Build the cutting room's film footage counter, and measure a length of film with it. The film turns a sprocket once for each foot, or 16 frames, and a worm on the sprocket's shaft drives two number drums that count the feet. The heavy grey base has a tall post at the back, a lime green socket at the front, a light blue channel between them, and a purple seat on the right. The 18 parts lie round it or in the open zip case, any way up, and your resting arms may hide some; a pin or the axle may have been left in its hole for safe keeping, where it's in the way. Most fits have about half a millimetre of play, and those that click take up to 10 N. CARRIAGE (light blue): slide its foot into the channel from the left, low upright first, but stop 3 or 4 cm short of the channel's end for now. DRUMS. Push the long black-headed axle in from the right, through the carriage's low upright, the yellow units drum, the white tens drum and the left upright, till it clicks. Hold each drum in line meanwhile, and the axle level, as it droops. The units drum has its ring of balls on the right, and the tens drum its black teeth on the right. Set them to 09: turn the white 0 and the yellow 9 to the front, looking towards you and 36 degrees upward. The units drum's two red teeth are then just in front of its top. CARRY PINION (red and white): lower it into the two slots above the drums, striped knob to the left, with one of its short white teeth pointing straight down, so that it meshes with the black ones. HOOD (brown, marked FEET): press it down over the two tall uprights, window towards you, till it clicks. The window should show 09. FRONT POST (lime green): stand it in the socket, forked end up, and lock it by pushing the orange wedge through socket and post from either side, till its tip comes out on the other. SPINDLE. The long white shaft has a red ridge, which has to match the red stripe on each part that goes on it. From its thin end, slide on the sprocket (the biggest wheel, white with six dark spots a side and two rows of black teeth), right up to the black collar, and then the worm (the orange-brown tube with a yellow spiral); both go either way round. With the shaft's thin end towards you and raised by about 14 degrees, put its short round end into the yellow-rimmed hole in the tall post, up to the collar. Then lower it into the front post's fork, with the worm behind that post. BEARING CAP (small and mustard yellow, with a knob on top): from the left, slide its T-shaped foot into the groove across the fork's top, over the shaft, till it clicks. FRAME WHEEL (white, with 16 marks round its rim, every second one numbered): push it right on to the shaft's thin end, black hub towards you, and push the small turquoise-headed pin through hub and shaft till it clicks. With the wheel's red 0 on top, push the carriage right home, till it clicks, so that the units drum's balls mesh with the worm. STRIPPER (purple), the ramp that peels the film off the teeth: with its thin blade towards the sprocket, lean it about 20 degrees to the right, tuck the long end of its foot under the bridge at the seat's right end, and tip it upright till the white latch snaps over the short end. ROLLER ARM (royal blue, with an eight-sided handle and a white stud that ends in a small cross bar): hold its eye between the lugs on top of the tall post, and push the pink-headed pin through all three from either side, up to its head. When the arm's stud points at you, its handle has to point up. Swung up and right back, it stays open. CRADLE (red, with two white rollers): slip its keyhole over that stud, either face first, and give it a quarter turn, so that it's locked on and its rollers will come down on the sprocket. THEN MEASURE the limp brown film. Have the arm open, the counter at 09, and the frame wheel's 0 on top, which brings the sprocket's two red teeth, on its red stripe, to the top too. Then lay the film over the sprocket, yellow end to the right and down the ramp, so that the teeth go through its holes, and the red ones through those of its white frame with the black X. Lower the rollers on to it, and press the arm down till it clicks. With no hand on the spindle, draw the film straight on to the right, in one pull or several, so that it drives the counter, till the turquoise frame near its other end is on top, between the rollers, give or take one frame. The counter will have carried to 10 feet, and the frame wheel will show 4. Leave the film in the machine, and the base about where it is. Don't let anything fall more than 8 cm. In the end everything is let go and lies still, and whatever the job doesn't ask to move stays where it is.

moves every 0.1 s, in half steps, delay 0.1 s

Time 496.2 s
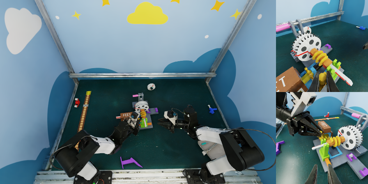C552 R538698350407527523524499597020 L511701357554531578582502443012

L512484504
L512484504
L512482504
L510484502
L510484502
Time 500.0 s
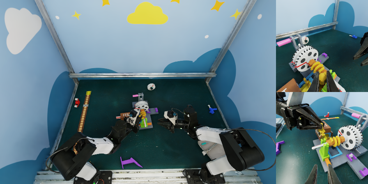C552 R538698350407527523524499597020 L512692357561520577579499438013

L474548506487488515490
L479542505488490514490
L485536504490492510490
L489526502494494508490
L493516503497496505490
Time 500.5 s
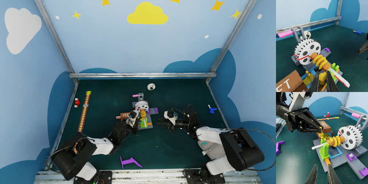C552 R538698350407527523524499597020 L510698357556527578581501442013

L497504500
hold
L503496500
L503496500
L503494500
L502496501
L503496500
L503494500
L503494500
L502496501
L504496501501502498490
L508496499500504500490
L508496499
L506496499
L504496501
L504496501
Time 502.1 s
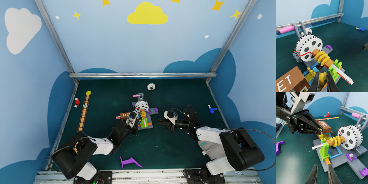C552 R538698350407527523524499597020 L509699357555529578582502442013

L506496499
L504496501
L504496501
L504496501
L502496501
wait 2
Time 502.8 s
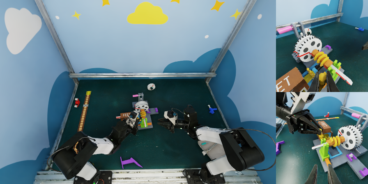C552 R538698350407527523524499597020 L509699357555529578581501442013

hold
L499496502501498498490
L498494503
L504494505
L509494504
L515496503
L516504502500500497490
L513508502
L512506501
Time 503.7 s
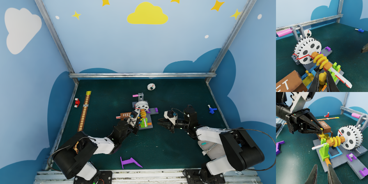C552 R538698350407527523524499597020 L511699358555529579582502442013

L511498498
L512498496
L512498496
L512498496
L511498498
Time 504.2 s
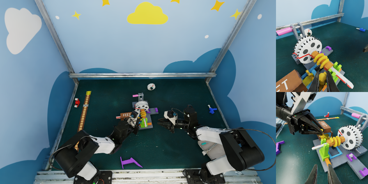C552 R538698350407527523524499597020 L511699358554529579582502443013

L512498496
L511498495
L512498494
L512498494
L512498494
L511498495
L512498494
L505498496498504499490
L500500497
L498500499500502500490
L492502497
L488502496
L487502494
L484502491498504499490
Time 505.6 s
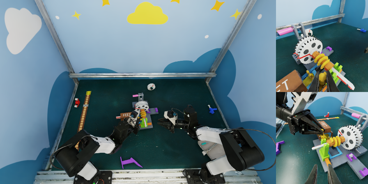C552 R538698350407527523524499597020 L511699359553528580583502444013

L484502491
L485502490
L487502491
L486502492
L486502492
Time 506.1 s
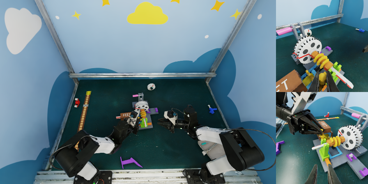C552 R538698350407527523524499597020 L511699358555528579582501443013

L486502492
L486500495
L487502501
L489504505
L489506505499494504490
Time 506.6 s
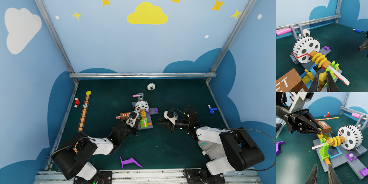C552 R538698350407527523524499597020 L510698357557528577580500440013

L492506504
L493506503
L494506501
L496506502
L497504500
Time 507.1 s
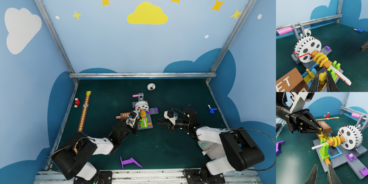C552 R538698350407527523524499597020 L509698357556528578581500442013

hold
hold
hold
hold
hold
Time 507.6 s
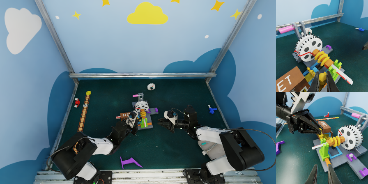C552 R538698350407527523524499597020 L509699357555529578582501442013

hold
L504498501
L506498499501502498490
L506498499
L504498501
L504498501
L504498501
L504498501
L504498501
L504498501
L504498501
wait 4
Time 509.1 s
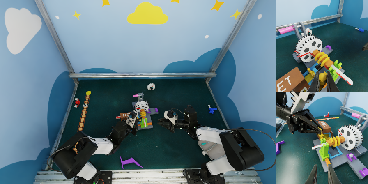C552 R538698350407527523524499597020 L509699357555528578582501442013

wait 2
L503498500501500498490
L507498500
L512498501
L515498503
L515494506
L513492506
L511490505
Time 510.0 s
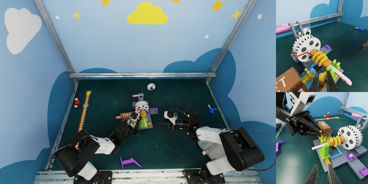C552 R538698350407527523524499597020 L511700357554529579582502443013

L512488504
L513486502502504494490
L512486501502504494490
L512486501502504494490
L512486501502504494490
L512486501502504494490
L512486501502504494490
L512486501502504494490
L512486501503504495490
L512488501503504495490
L512486501503504495490
L510486500503504495490
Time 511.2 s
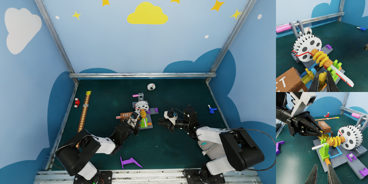C552 R538698350407527523524499597020 L511700358553529579583502444012

L511486498503506495490
L511486498503506495490
L503490500502504497490
L497494500501502498490
L497496500
L494498498
L490500498498502499490
L485492497
L482486497501502496490
L482486497
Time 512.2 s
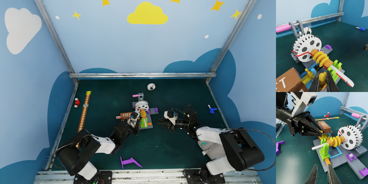C552 R538698350407527523524499597020 L511699358555529578582501442012

L485494497
L486500495
L483502496
L483502496
L483502496
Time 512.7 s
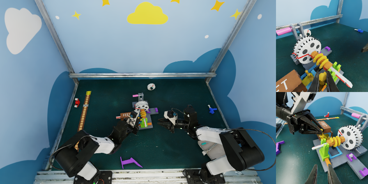C552 R538698350407527523524499597020 L511698358556527578581500442012

L486504495
L486510495
L488516496497496505490
L486520500495494507490
L486520502495492507490
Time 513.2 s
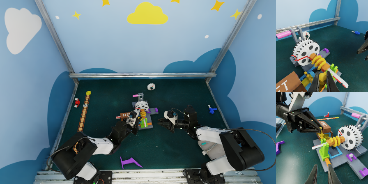C552 R538698350407527523524499597020 L511696357558526577580499440012

L488516504497494505490
L488516504497494505490
L488512499497498505490
L489508495498500503490
L489502495499502502490
L495488494
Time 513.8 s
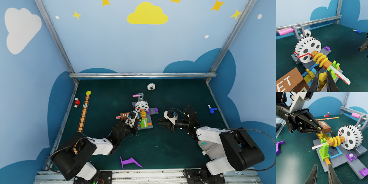C552 R538698350407527523524499597020 L509698356557527578581500441012

L500484497
L504488498
L507498497
L507502497
L507500497
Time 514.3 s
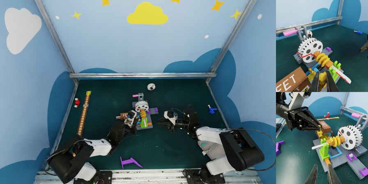C552 R538698350407527523524499597020 L508696357556526578581500442012

L508500496
L507498497
L506498499
L504498501
L503496502
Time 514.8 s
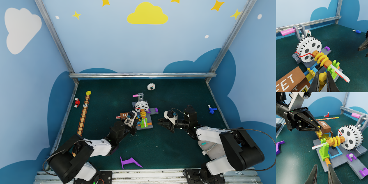C552 R538698350407527523524499597020 L508697356558527577580499440012

L502496501
L502496501
L500496503
L500496503
L500496503
L500496503
L500496503
L502502504
L505508506500498500490
L505514506500496503490
L505514506
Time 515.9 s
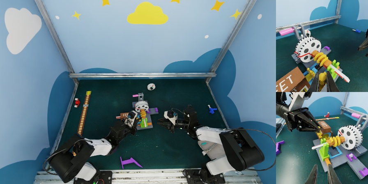C552 R538698350407527523524499597020 L509698356558529577580500440013

L507504505
L505496503
L505490503
L506490502
L506492502
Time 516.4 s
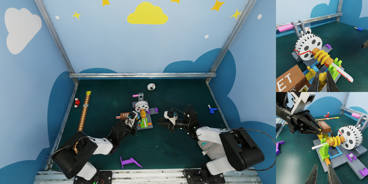C552 R538698350407527523524499597020 L508700357556529577581500441013

L504492501
L504494501
L503496500
hold
hold
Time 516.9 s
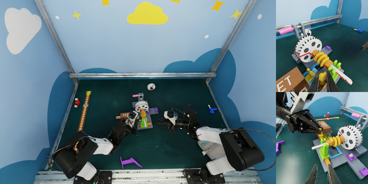C552 R538698350407527523524499597020 L509698357556527578581501441013

hold
hold
L502504501496498502490
L503504502
L508504503
L509510501
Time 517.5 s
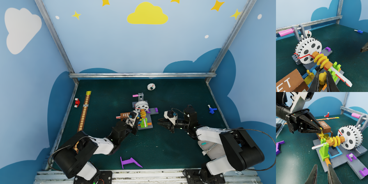C552 R538698350407527523524499597020 L510697358556526579581501442013

L513514499493500503490
L514516498493500503490
L514512498493502503490
L513510495494504501490
L513508495494506501490
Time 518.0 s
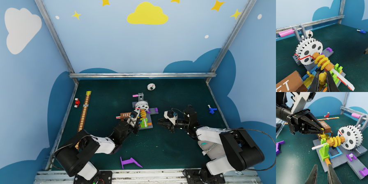C552 R538698350407527523524499597020 L510698359553527580583502444013

L513508492496506499490
L513506492494506498490
L513506492494506498490
L513506492496506499490
L513504492496506499490
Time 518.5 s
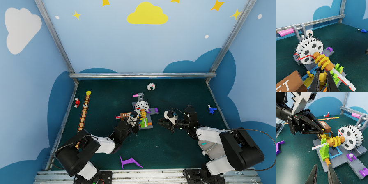C552 R538698350407527523524499597020 L510698359553528580583503445013

L511504491497506498490
L511504491497506498490
L511502491497506498490
L511502491497506498490
L511502491498506499490
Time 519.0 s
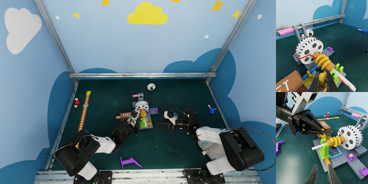C552 R538698350407527523524499597020 L510699359552528580584502445013

L511502491498506499490
L511502491498508499490
L511502491498508499490
L505502493498506499490
L501500496500504500490
L497500498
L493500495
L489500495
L487500491500506500490
L485502487500506500490
L485502487
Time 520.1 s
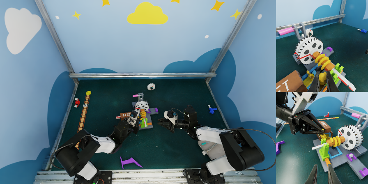C552 R538698350407527523524499597020 L510699359553528580583501444012

L484500488
L483500493
L483500493
L482500495
L482500495
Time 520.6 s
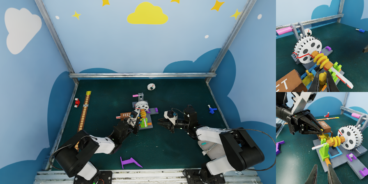C552 R538698350407527523524499597020 L511699358556528578581500442012

L483500500
L486502502
L484500508502494501490
L484500508503494502490
L486498510503494502490
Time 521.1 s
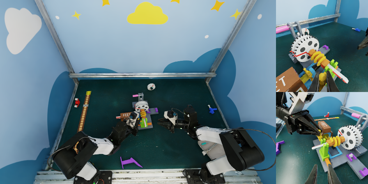C552 R538698350407527523524499597020 L510699356558529576580499440012

L491496509504494501490
L495494507503494500490
L495494507
L497498505
L498498503
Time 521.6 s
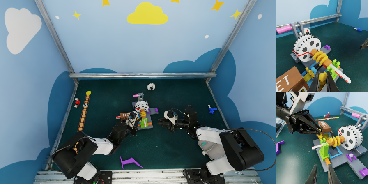C552 R538698350407527523524499597020 L509699357556528577581501441012

hold
hold
hold
hold
hold
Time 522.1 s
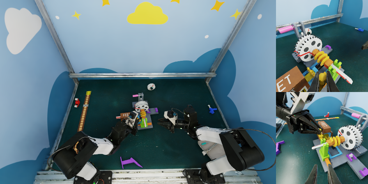C552 R538698350407527523524499597020 L509699357556528578581501442012

L503496500501502498490
L503494500501504496490
L503494500
hold
L501500498501504496490
L501500498501504496490
L501502498498506496490
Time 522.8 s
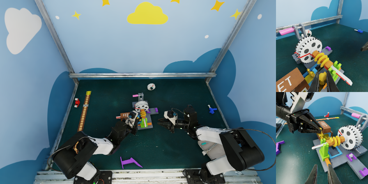C552 R538698350407527523524499597020 L509697357557525578581500441012

L501510496497506498490
L501514496497504498490
L502512494
L501510498497504498490
hold
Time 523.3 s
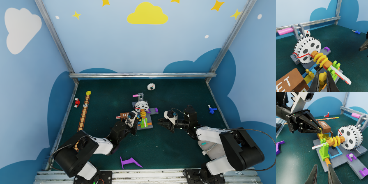C552 R538698350407527523524499597020 L509698357559525577579498439012

hold
hold
L500500500501502498490
L500502500
L500502500500502497490
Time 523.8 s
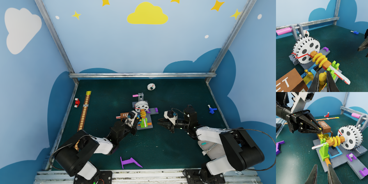C552 R538698350407527523524499597020 L509698357561524576579497438012

hold
L498500499500502497490
L498500499500502497490
L500502500500504497490
hold
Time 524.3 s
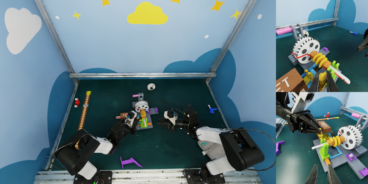C552 R538698350407527523524499597020 L509698357562524575578496437013

L501500498500504497490
hold
L500498500502502497490
hold
L500500500501502496490
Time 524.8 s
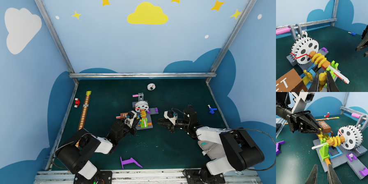C552 R538698350407527523524499597020 L509698357564523574577495436013

hold
L499500502
L498502503
L503506502
L510504500
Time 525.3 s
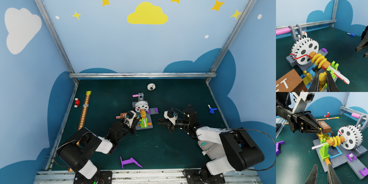C552 R538698350407527523524499597020 L509698357564521574576493435013

L511502498
L508500499
L507496500
L507496500
L507498500
L507498500
L506498502
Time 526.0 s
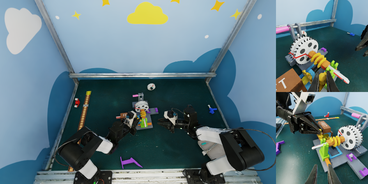C552 R538698350407527523524499597020 L510699357565522573576493435013

L503498502
L502496504
L503496502
L503498502
hold
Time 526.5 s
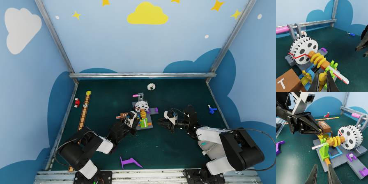C552 R538698350407527523524499597020 L510699357564521574576493435013

hold
hold
hold
L500498500
L502498501
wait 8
L502500501
hold
hold
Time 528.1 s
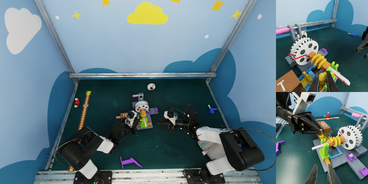C552 R538698350407527523524499597020 L510699358564522574576493436013

hold
L500502500
hold
L501504498
hold
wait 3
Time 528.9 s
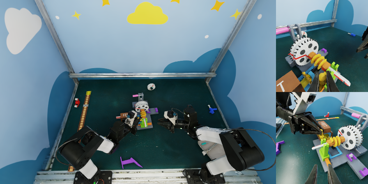C552 R538698350407527523524499597020 L511699358564521574576493436013

L500502500
hold
L499504502
L498504503
L497504505
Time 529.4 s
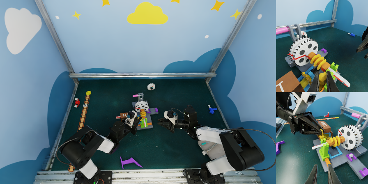C552 R538698350407527523524499597020 L511699358564521574576493436013

L497504505
L499504504
L499504504
L499504502
L499504502
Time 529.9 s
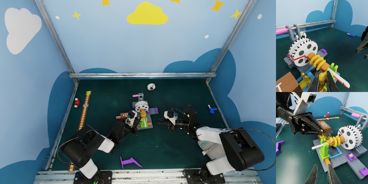C552 R538698350407527523524499597020 L511699358565521573576493435013

L499504502
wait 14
L498502499500498503490
hold
hold
hold
hold
hold
hold
hold
hold
hold
hold
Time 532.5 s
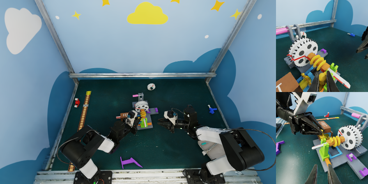C552 R538698350407527523524499597020 L511699358564521574576494435013

hold
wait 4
L500502500499498502490
hold
hold
hold
